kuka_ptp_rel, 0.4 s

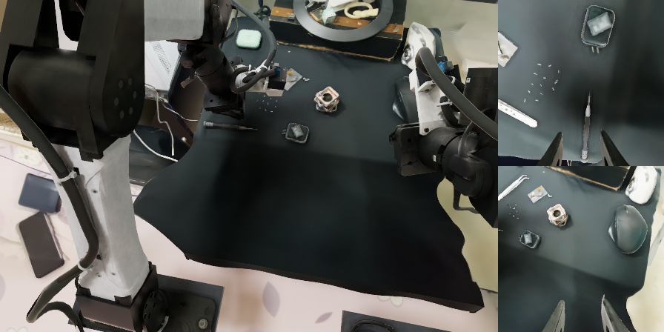R joints 4 81 34 -9 -10 -10, 321 -147 166, 54 21 -82, 31 -95 -4, 33. L joints -2 128 80 -42 16 81, 389 142 73, -1 -26 -96, -99 -11 4, 34. Camera 60 6 681, 32 15 -94, 18 -98 -9

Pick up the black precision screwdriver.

R: GRIP(33.6)
L: PTP_REL {A1 0.75, A2 0.48, A3 -3.41, A4 2.61, A5 -1.34, A6 2.40}
L: GRIP(34.4)
